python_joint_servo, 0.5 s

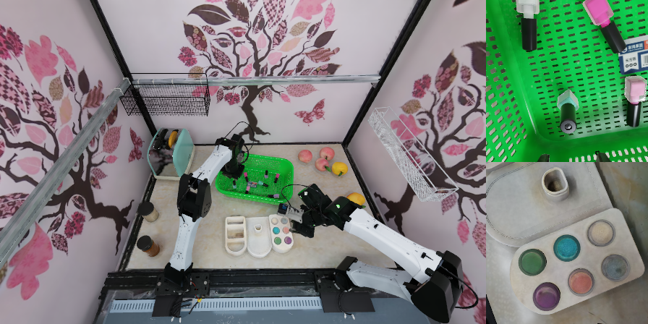R joints 38 64 51 -56 -13 -30, 168 -125 142, 14 39 -91, 94 -34 0, 37. L joints -24 133 124 -75 0 0, 434 112 102, 11 -4 -99, -39 -92 0, 30. Camera -132 65 887, 64 0 -76, -1 -100 -1
right.servo_j([0.656, 1.121, 0.890, -0.976, -0.229, -0.524])
right.gripper.move(0.037)
left.servo_j([-0.419, 2.321, 2.171, -1.315, 0.002, 0.005])
left.gripper.move(0.030)

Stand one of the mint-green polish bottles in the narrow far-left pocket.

right.gripper.move(0.036)
left.servo_j([-0.417, 2.344, 2.139, -1.247, 0.009, 0.015])
left.gripper.move(0.029)
